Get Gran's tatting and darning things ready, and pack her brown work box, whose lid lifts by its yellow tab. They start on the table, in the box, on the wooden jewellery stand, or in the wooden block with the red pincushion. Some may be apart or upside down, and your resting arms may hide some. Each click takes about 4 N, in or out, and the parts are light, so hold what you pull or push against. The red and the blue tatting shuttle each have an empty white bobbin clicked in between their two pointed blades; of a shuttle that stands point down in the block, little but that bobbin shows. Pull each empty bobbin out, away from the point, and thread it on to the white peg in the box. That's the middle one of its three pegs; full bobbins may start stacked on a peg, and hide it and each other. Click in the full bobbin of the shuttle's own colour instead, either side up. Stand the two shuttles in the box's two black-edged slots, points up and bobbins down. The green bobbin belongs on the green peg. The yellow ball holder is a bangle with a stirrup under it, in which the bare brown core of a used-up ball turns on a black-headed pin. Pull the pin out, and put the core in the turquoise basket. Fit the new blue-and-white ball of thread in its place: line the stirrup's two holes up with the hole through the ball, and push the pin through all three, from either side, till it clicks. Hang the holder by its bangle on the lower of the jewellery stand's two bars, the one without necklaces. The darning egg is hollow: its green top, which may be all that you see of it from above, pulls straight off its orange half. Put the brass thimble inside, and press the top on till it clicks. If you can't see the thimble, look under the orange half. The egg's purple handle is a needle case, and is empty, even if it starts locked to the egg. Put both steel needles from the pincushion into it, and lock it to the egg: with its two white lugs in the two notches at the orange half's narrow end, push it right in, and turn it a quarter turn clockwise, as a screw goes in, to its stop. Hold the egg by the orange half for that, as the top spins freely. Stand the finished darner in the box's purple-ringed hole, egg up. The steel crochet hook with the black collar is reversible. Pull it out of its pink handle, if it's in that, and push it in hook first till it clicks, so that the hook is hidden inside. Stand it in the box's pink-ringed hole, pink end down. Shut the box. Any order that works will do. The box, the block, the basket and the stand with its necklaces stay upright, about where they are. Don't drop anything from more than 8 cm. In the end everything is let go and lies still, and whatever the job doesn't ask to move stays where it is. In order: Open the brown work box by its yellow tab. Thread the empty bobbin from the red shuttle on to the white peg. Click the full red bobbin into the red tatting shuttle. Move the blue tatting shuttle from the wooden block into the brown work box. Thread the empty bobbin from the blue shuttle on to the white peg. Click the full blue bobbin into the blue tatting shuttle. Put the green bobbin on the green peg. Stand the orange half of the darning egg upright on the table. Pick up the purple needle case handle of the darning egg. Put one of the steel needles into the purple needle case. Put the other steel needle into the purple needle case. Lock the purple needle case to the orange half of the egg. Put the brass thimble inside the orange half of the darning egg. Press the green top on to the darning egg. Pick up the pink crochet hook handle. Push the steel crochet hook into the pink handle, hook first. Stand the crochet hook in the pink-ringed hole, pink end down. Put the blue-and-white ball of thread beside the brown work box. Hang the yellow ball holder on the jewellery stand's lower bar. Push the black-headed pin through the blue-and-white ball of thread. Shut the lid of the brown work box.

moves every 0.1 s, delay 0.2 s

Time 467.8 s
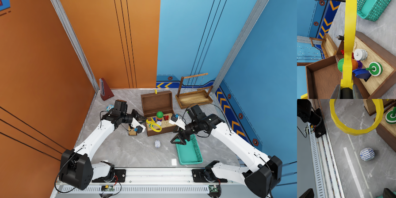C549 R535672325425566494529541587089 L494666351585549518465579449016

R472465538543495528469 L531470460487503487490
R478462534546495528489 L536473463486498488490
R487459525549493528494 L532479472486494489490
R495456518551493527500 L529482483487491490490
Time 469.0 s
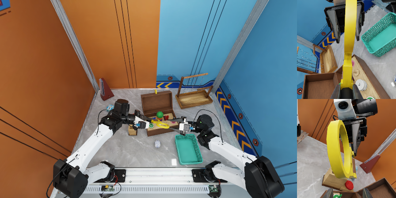C549 R527654338401497511511444582039 L505653340593535509482566427016

R486493505505502503500 L498494502502497500490
R493492509503504503500 L498494502502497500490
R499489513503506503500 L498494502502497499490
R500489513502506503500 L498493502502498499490
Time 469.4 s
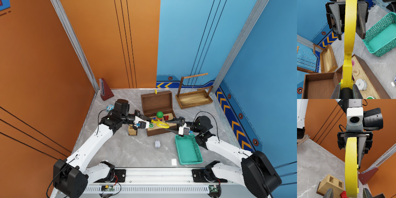C549 R524653335400493503507436576039 L505653340593536509482566427016

R499490513502506502500 L498494502502498499490
R500491513501506502500 L499493502503498499490
R500491513501506502500 L499493501503498499490
R500493513500506502500 L499493501503498499490
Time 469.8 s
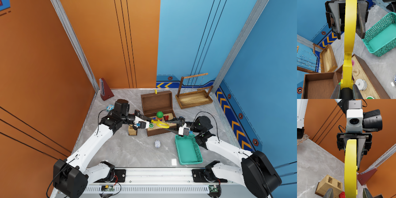C549 R523652335400492503508434575039 L505653340593536509482565426016

R500492513500506502500 L499493501502498500490
R500492513500506502500 L499493501502498500490
R500492513500506502500 L499493502502498499490
R500492513500506502500 L498493502502498500490
R500492513500506502500 L498493502502498500490
R500494511500505502500 L499493501502498500490
R500498508499503501500 L499493501502498500490
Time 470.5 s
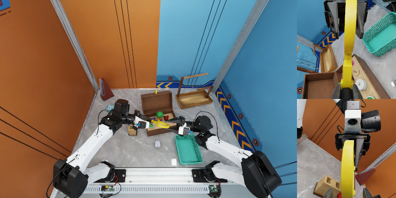C549 R523651336400492505509434574039 L505653340593536509482565426016

R500500505 L499493502502498500490
R500499503 L498493502502498499490
R500498502 L498493502502497500490
L499493502502498500490
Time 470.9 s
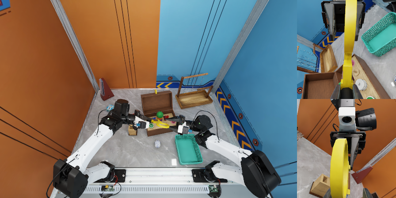C549 R523651337401491508512434574039 L505653340593536509482565426016

L499493501502498500490
L498493502502498499490
L498493502502498499490
L498493502502498499490
L499493501502498500490
L499493501502498500490
L498496501
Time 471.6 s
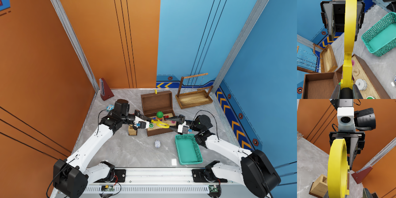C549 R523650338401491508512434574039 L505653340593536509482565426016

L497499502500499500490
L498499502
L498499501
L498499501
L498499501
L498499501
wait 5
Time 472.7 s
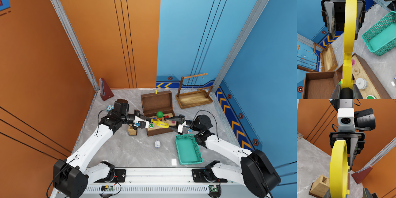C549 R523650338401491508512434574039 L504653341593536510483565426016

L500498499
L500498500
L501498500
L501497500
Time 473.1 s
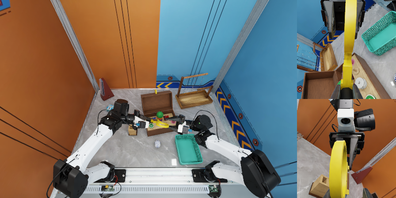C549 R523650338401491508512434574039 L504653341593536510483565426016

L501497500
L501497500
L501498500
L501498500
L501498500
L501498500
L501498500
L501498500
L500498500
L500498500
L500498500
R497504498500503502500 L500498500
R494507497499505504500 L500498500
R489507498499505504500 L500498500
R486508499498504503500 L500498500
R484504502498503502500 L501498500
R484501502 L501498500
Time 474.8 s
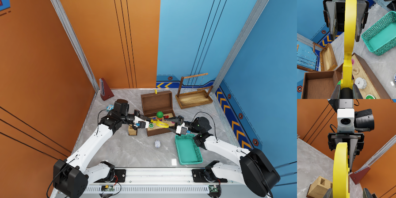C549 R521651337401488511516434574039 L504653341593536510483565426016

R483498503 L500498500
R482494504 L500498500
R487495503 L500498500
R493498502 L500498500
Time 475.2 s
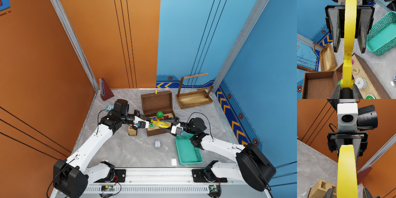C549 R515652338402488512517436575039 L504653340593536510483565426016

L500498500
L500498500
R499500498 L500498500
R499500498 L500498500
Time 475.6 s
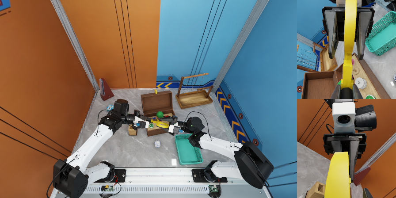C549 R513651339402487513519436575039 L504653340593536510483565426016

R499500498
R499500498
R499500498
hold
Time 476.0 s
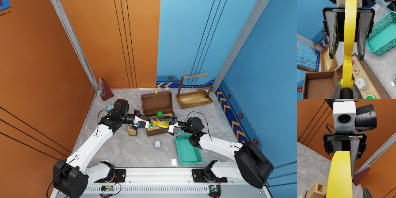C549 R513651339402487514519436574039 L504653341593536510483565426016

hold
hold
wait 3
R500500500500500500461
R500500500500500500461
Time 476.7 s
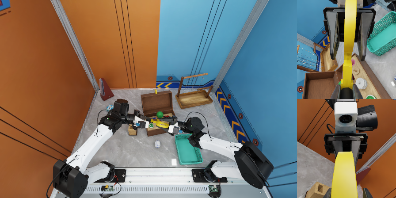C549 R513651338402487513519435574039 L504652340593536510483565426016

R500500500500500500485
R500500500500500500491
R500500500500500500491
R500500500500500500491
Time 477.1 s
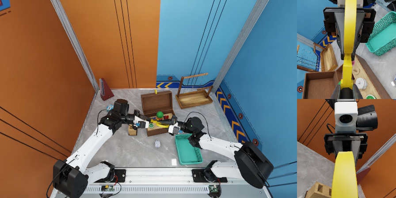C549 R513651338402487513519435574010 L504653340593536510483565426016

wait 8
L500500500500500500522
L500500500500500500522
L500500500500500500519
hold
L498501500
L496500500
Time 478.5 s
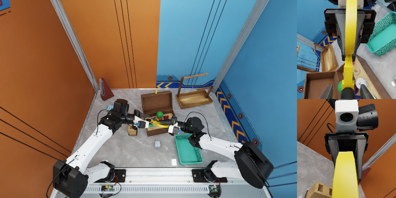C549 R513651338402487513518435574010 L504652340593535510483566427036

R511500505500501499491 L485496498
R522501510499502498491 L475493497
R540503516498503495491 L475493495
R554505518497502493491 L482497492
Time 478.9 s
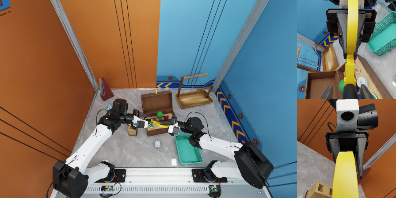C549 R514651339402488514519435574010 L502651341593535511484567427036

R557510514494501491491 L490503490497503501500
R554516509492499489491 L492506492496502502500
R545519502490497488491 L495506494496502501500
R539517499490497487491 L497505496497501501500
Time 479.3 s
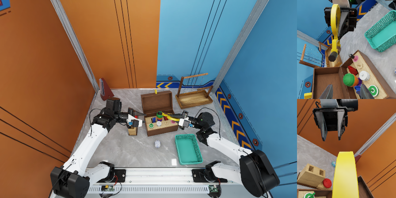C549 R531650349403492525523435572010 L496648341593534512484568428036

R532516496490497488491 L498505497497501501500
R529517494489498488491 L498506497497500501500
R526521492487498489491 L498505498497500501500
R524522490486499490491 L499505498497500501500
